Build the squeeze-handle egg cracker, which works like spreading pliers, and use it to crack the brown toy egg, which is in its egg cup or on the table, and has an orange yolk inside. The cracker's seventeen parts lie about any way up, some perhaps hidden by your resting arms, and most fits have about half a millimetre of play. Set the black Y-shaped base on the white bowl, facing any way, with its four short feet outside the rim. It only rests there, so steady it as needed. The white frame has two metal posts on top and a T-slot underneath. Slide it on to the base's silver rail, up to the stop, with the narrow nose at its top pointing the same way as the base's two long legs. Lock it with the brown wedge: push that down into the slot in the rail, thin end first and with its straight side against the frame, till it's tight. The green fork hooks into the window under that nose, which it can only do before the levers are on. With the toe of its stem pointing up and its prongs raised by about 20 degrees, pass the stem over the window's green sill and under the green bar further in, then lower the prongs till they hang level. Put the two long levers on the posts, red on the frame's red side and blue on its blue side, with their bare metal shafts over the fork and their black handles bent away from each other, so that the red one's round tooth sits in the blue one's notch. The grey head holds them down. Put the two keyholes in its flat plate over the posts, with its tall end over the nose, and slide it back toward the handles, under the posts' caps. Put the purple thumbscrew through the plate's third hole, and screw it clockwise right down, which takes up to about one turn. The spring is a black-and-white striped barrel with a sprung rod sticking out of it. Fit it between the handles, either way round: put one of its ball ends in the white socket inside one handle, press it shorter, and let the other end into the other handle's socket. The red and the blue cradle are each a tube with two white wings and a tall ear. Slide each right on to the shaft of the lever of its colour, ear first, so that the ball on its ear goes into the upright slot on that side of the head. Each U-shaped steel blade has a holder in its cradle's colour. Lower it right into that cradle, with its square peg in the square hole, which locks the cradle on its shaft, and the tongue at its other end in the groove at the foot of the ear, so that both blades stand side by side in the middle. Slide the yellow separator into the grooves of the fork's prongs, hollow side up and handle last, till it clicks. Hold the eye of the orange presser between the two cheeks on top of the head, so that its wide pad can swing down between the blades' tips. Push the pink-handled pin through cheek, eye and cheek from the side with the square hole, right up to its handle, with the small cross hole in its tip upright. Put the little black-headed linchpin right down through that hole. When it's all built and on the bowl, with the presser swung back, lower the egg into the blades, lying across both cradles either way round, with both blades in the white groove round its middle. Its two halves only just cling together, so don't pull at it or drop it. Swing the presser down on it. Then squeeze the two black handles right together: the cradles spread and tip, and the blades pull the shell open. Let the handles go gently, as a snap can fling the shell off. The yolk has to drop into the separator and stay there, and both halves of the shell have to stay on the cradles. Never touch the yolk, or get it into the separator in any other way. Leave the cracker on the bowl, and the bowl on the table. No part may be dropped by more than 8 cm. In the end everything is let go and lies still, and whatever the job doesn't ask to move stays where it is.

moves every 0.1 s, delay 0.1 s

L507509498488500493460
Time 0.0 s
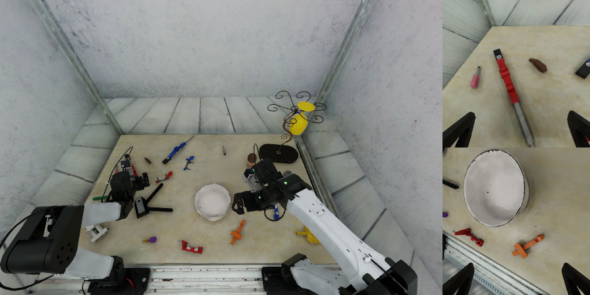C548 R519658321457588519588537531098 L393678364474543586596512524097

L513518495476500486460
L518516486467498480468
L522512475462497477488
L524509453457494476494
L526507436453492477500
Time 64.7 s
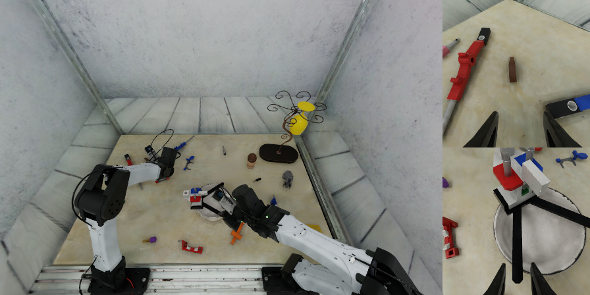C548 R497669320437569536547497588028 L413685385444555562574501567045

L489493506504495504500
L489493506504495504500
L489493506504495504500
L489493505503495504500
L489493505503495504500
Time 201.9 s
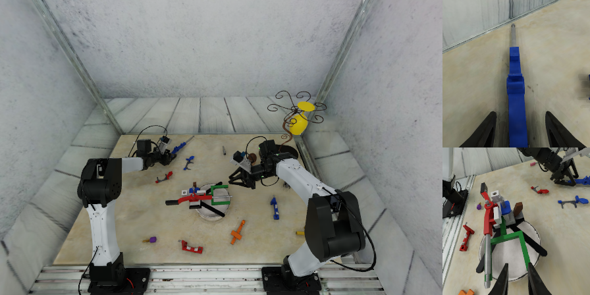C548 R506652345411545501511518598021 L427693411551554566579500439050

L501505508
L501506507
L500505505
L498503503
L497502502500497501500
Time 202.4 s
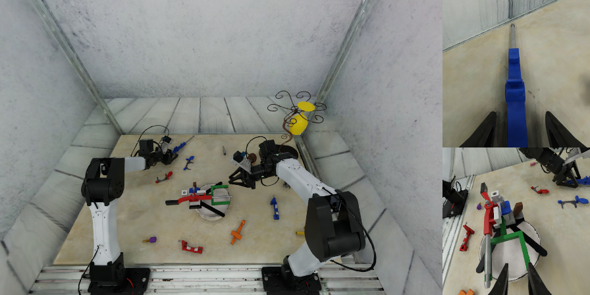C548 R506652345411545501511518598021 L429694413551554566579500439050

L496501502500497501500
L497501502
L497501501
L497501501
L497501501
L497501501
L497501501
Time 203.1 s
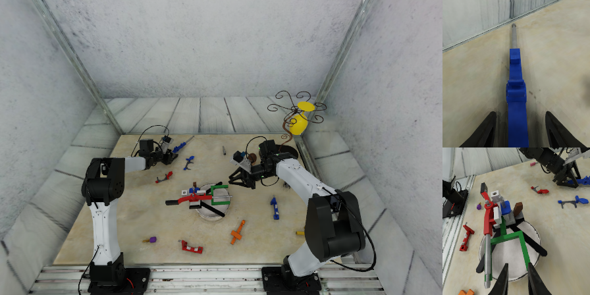C548 R506652345411545501511518598021 L429694414551554567580500440050

L498501501
hold
hold
hold
L499500500500500501460
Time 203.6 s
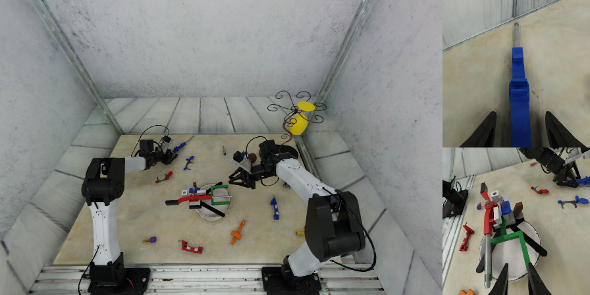C548 R506652345411545501511518598021 L428694414549555568581501441050

L500500500500500501460
L500500500500500500469
L500500499500500500482
L500500499500500500483
L500500499500501500483
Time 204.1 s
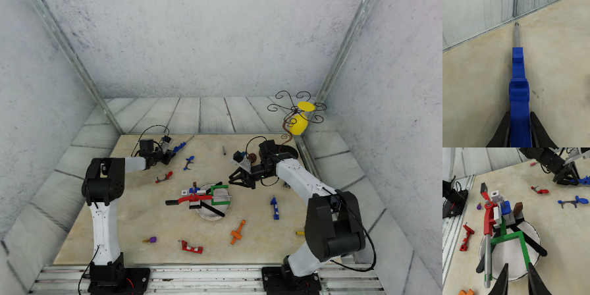C548 R506652345411545501511518598021 L428695414549555568581501441018

R509480499500504489524 L500486499
R519460499499507479524 L500471499
R529446492500509471512 L511458494504505502490
R537447479498510467500 L521446489508510504490
R539469466492510466500 L542435480519520509490
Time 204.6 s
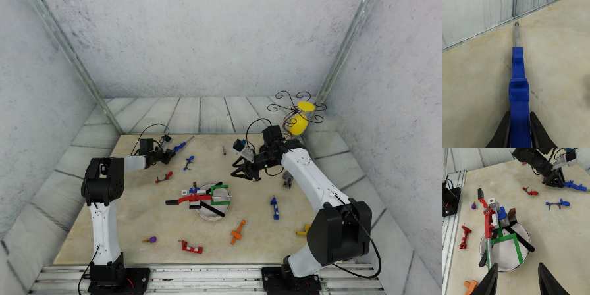C548 R510636347418557510518509598045 L429692413549556567580500440018

R538486463488510466500 L558433471526529512490
R527509470488508474500 L566438460532535514490
R517521479490506482500 L568440456536538514490
R512523488492504489500 L564441451539538514490
R509518495495503492500 L561438450542537513490
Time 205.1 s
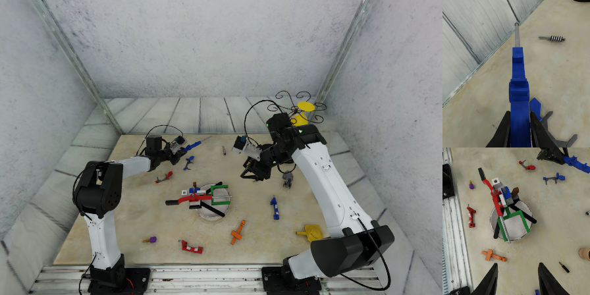C548 R517627337437577511527508596045 L451675402565547560553529420018

R507513500497503494500 L558436445545537511490
R506511500498502495500 L555436440546536509490
R505510500498502496500 L550440434548535508490
R505510500498501496500 L547443431548534507490
R505510500498501496500 L542446427549533505490
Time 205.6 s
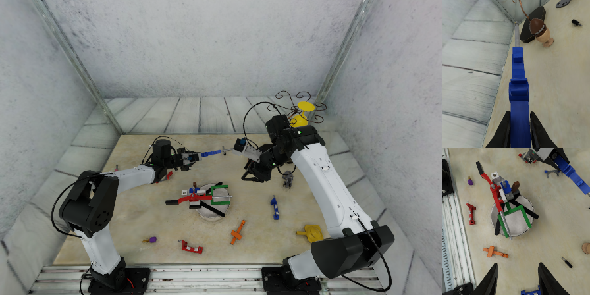C548 R517628337439579511529509595045 L474659382583532546512570430018

R505510500498501496500 L538448424550533504490
R505510500498501496500 L531452420551532502490
R505510500498501496500 L527454418552531500490
R504509500499501497500 L515465442538522498490
R503506500 L506475466525513498490
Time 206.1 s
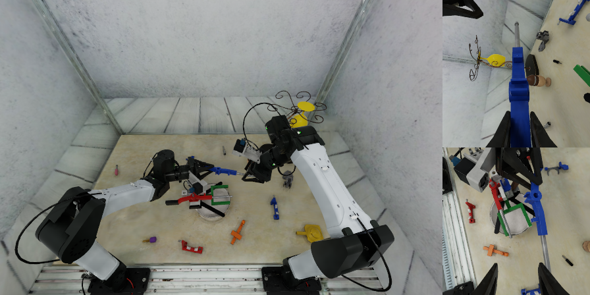C548 R518630337441580510529510595045 L490644354596517523488597477018

R501503501 L499484486514506498490
L496490492508503499490
L495492492505503499490
L495492492504502499490
L495492492503502499490
